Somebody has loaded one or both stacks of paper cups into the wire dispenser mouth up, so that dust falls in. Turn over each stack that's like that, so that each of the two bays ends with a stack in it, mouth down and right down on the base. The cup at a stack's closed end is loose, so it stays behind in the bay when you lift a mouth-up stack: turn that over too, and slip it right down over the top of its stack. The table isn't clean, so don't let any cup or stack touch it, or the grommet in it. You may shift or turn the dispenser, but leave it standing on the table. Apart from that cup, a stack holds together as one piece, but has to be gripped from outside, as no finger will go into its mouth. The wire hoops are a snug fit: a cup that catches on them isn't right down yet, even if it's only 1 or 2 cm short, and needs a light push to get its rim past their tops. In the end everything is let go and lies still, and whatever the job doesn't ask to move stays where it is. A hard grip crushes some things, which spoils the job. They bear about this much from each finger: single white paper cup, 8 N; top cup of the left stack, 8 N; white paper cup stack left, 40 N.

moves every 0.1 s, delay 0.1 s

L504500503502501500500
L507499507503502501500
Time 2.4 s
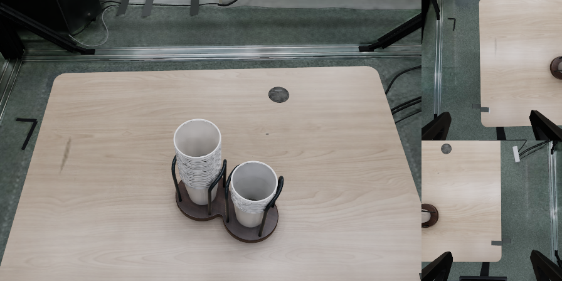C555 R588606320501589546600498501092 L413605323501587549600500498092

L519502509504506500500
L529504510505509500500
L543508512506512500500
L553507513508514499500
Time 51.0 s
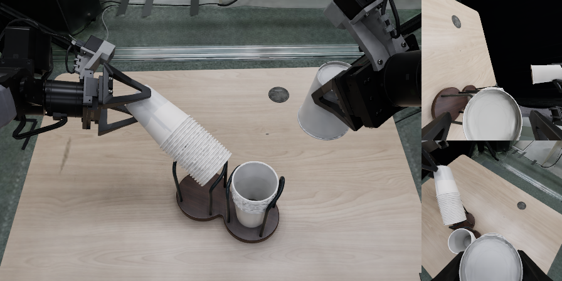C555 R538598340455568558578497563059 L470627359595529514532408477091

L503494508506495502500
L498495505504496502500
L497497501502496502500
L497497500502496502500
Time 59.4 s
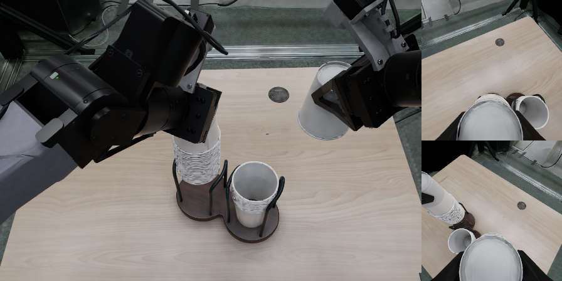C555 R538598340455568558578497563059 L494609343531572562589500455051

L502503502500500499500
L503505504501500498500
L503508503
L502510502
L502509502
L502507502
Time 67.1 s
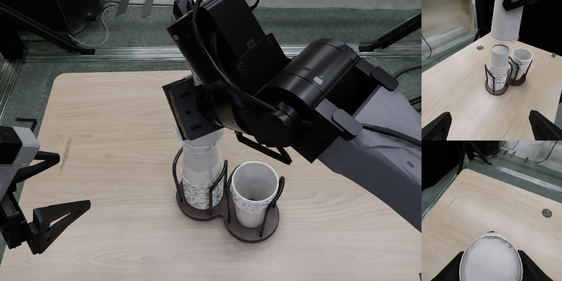C555 R492602340469568567591499542059 L451617316575539554559499419091

R499517513503514498500 L502498496500504499500
R504514510502510498500 L502499496500504499500
R504514506501507497500 L502499496499503499500
R504515505501506496500 L502499496499503499500
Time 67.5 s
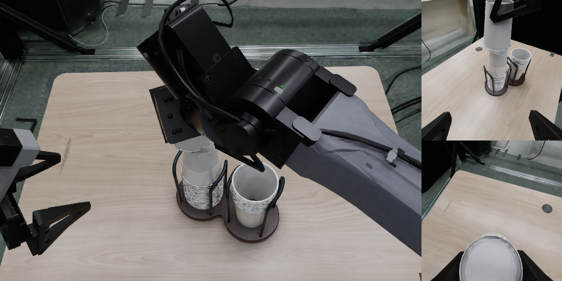C555 R490605341475567569594500535059 L451617316575538554558500418091

R505516504501505495500 L502499496499503499500
R505515504501505495500 L502498497499503499500
R504513504501505496500 L502497497
R504511505502505496500 L501496498
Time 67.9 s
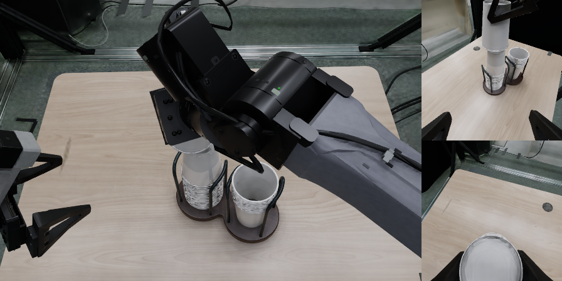C555 R490606341475568569594500534059 L452617315577539551556499417091

R504511505502505496500 L501495499
R504510504501504496500 L500497500
R503506503501503497500
R502504503
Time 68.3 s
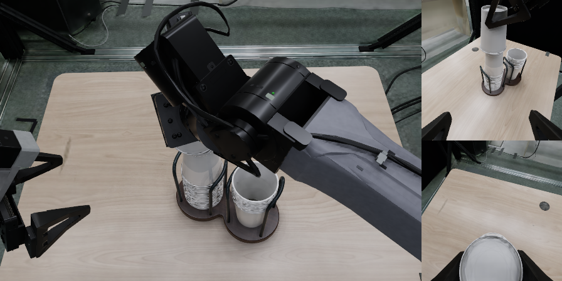C555 R491608341479568570595498531059 L452616314577538551555499417091

R500504502
R499505501
R499505500
R499503500
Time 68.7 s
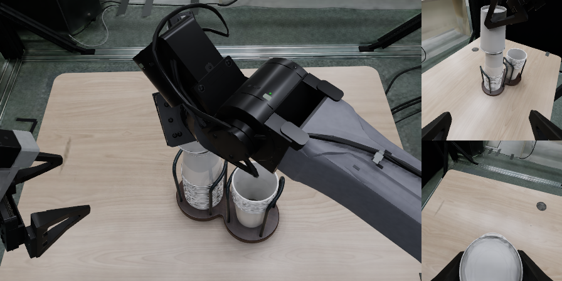C555 R491608342481568571595496530059 L452616314577538551555499417091

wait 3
R499499499
hold
R498500499501500501500
R498502499502500502500
R498509499
R500511499501500503500
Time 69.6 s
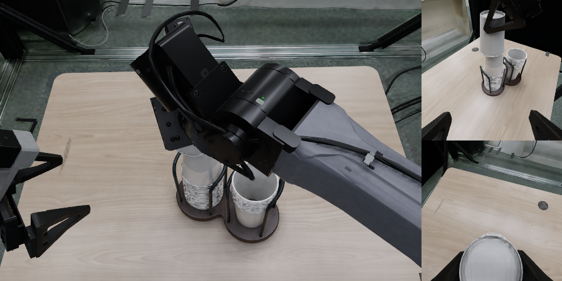C555 R490612342481568570595495530059 L452616314577538551555499417091

R501508499502500504500
R501504499503500506500
R501502499504500507500
R501499499505500508500
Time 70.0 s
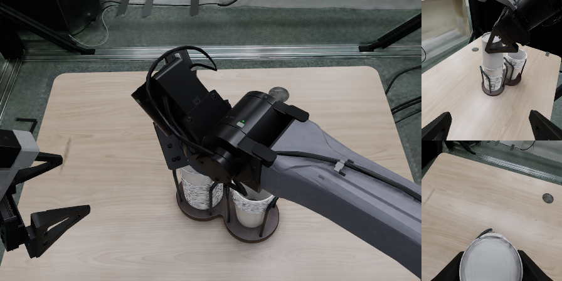C555 R490624342484571568595492530059 L452616314577538551555499417091

R500497500505500508500
R500497501505500508500
R500496501505500508500
R501497500504500507500
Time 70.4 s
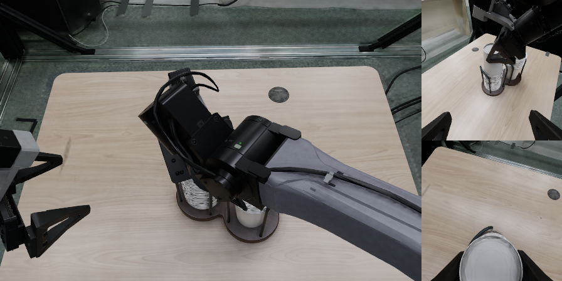C555 R490632342483571569595493530059 L452616314577538551555499417091

R501494500504500506500
R502495500503500505500
R503496498501500503500
R505498496499499501500
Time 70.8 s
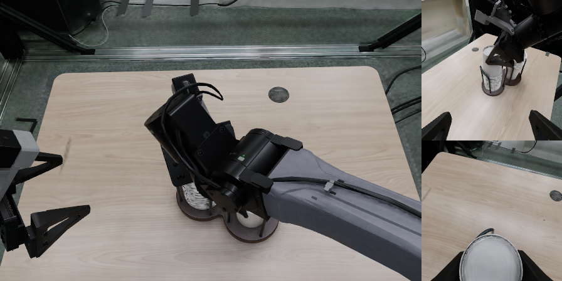C555 R490634342481567572595495529059 L452616314577538551555499417091

R505498495
R505498495
R505498495
R505498495
R505498495
R504498496
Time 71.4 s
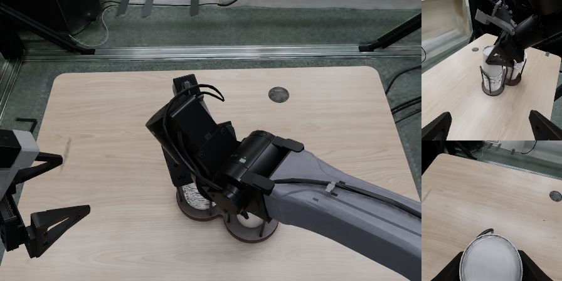C555 R490634342481567572596496529059 L452616314577538551555499417091

R503498496
R502498497
R502498497
R501499497
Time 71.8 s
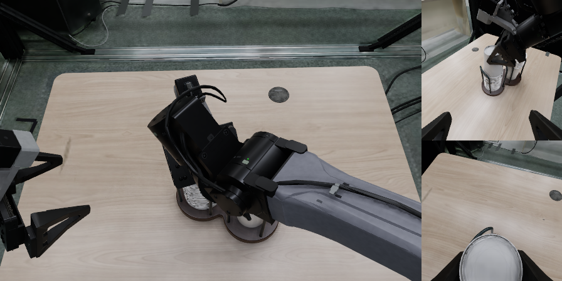C555 R491633341481567572595496530059 L452616314577538551555499417091

R501499498
hold
hold
hold
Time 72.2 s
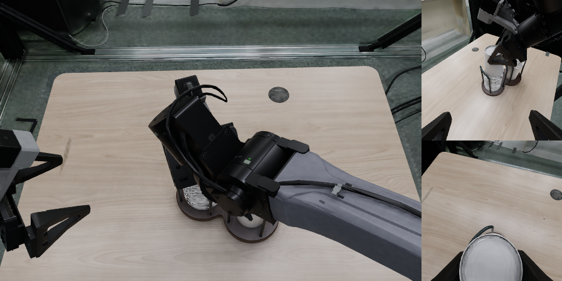C555 R491633341480568571595496530059 L452616314577538551555499417091

hold
hold
R500500500500501500533
R500499500500501500533
R502498500500501499518
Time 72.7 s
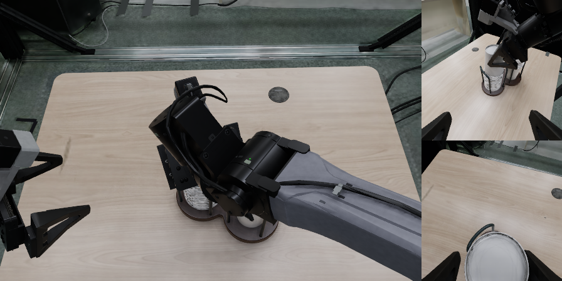C555 R491634340480569570595496531082 L452616314577538551555499417091

R503497500501501499500
R502487498500499500500
R501476496500498501500
R509469493499490500500
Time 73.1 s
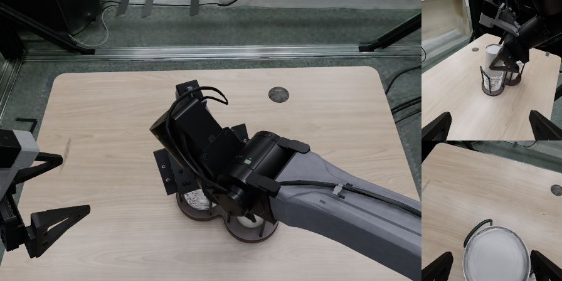C555 R492635339481571568595495532091 L452616314577538551555499417091

R515462492499483501500
R528468489498472499500
R538479489497464497500
R542496483495457494500
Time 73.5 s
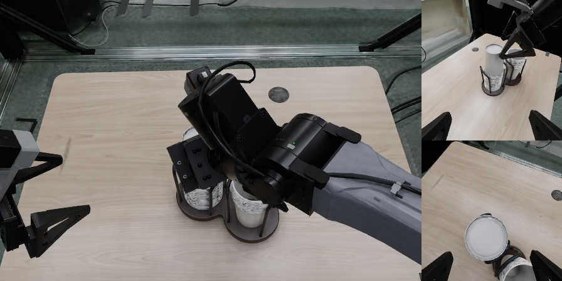C555 R499625336470573562589497546091 L452616314577538551555499417091

R538505479493452492500
R533506475493449493500
R532505473493448494500
R525507474494454496500
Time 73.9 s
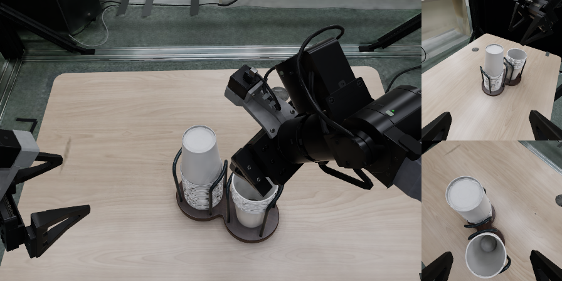C555 R516625333456580541565497576091 L452616314577538551555499417091

R518506478496461499500
R503511489501472501500
R496517500504481503500
R494518503502489502500
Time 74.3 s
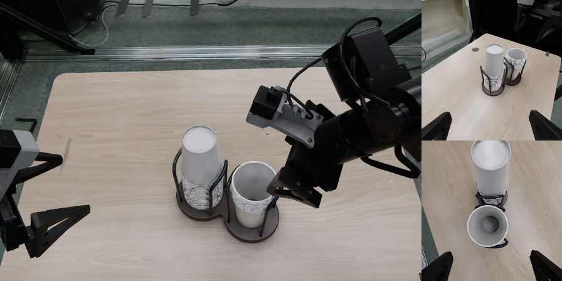C555 R523627327448583522537499593091 L452616314577538551555499417091

R496516503500494501500
R496506507502497501500
R496505508501498502500
R496504508
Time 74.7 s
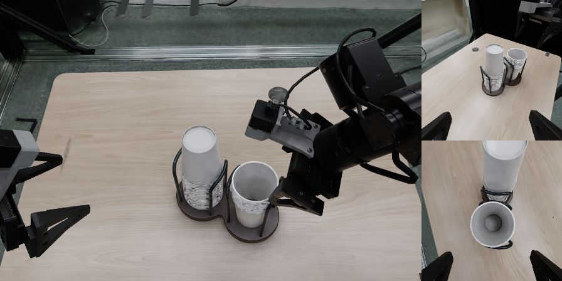C555 R523630326448583519532499595091 L452616315577538551555499417091

R495504508
R495504508
R495505508
R496505507
R497505506
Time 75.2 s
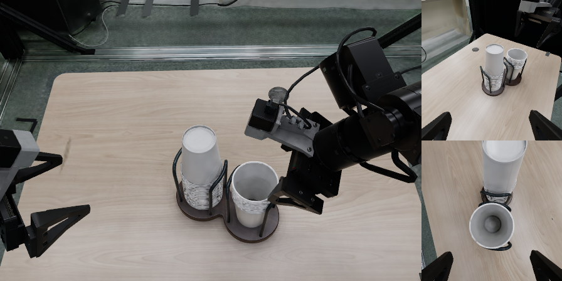C555 R523630327447582519531498595091 L452616315577538551555499417091

R498503503
R499502501
hold
hold
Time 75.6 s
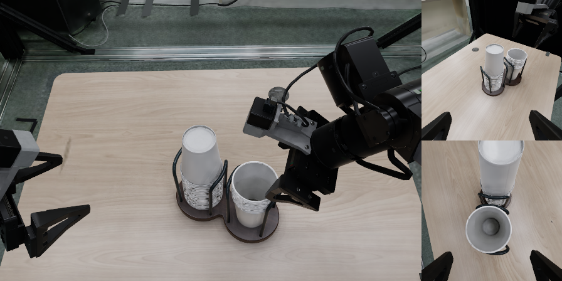C555 R522631328446582519531498595091 L452616315577538551555499417091

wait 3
R497504501501498501500
R495507502502496502500
R493518502502493502500
R493525502502492502500
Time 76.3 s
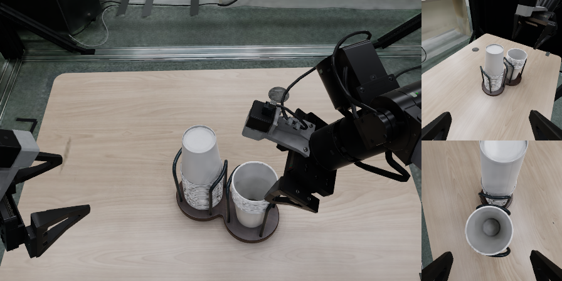C555 R521633328445581518529498596091 L452616315577538551555499417091

R492529504502494500500
R491529507503496498500
R485517510504498499500
R481509510505499499500
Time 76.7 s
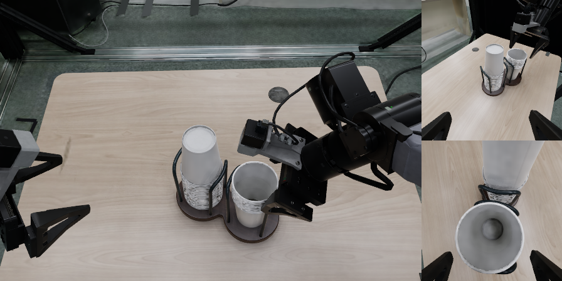C555 R520643328445582514524500597091 L452616315577538551555499417091

R481502508504500499500
R483499506503501499500
R489497504502502499500
R494495502501502499500
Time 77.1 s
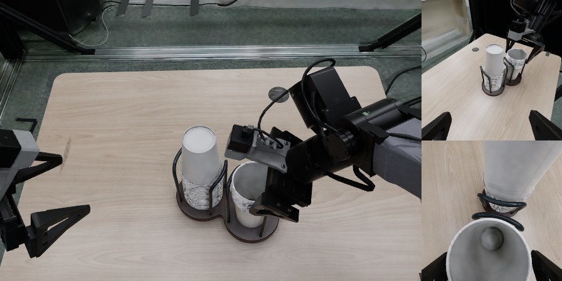C555 R515647329444582513521499598091 L452616315577538551555499417091

R496493502
R496493502
R497493502
R496493503
R497493503502502499495
R497493503502502499495
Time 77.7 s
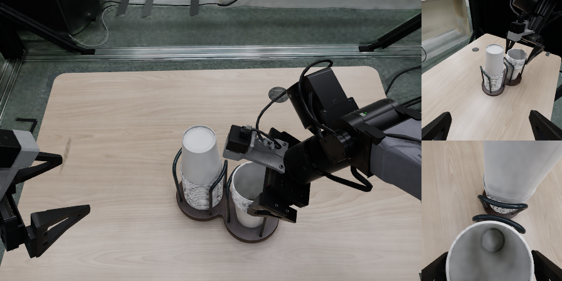C555 R515647329444582513521500598090 L452616315577538551555499417091

R497493503502501499491
R499494503502501499491
R500497502501501499491
R502500500500501499491
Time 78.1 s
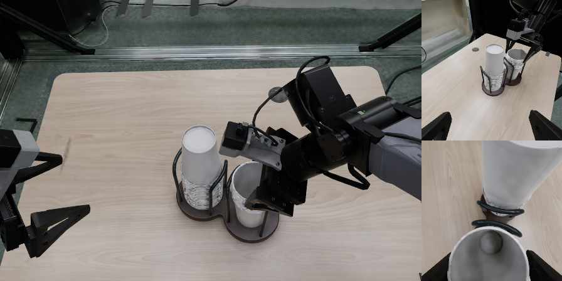C555 R514645330444581515522498597078 L452616315577538551555499417091

R502501499499500499491
R501500499500500499491
R501500499500500499492
R501500499499500499494
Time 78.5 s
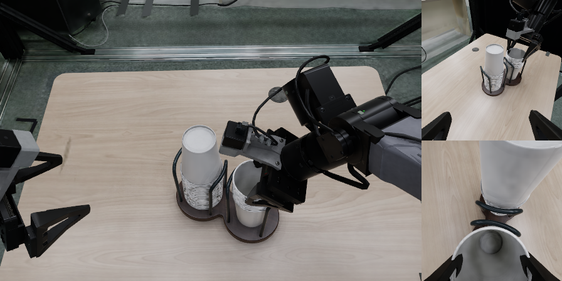C555 R514645330444582515523498597068 L452616315577538551555499417091

R501500499499500500495
R501500499499500500495
R500501499499500500506
hold
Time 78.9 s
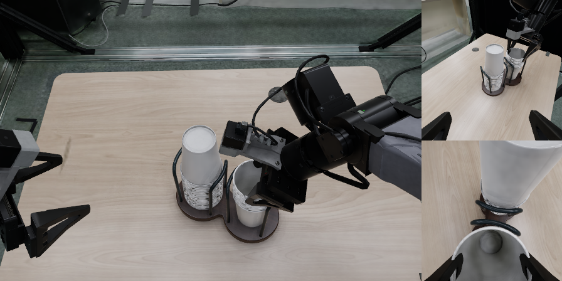C555 R514645330445582515523497597068 L452616315577538551555499417091

R499500503501500500500
R497500508503501500500
R498497503501500499500
R498494498498500499500
R498481496
R498470495
R498460496
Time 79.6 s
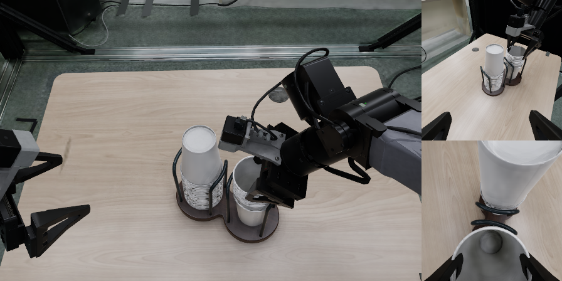C555 R514641330446583515523498597068 L452616315577538551555499417091

R499455496
R500454495 L502498503499498498500
R502457492496499498500 L503496506499496497500
R503463491495500497500 L511494507494494490500
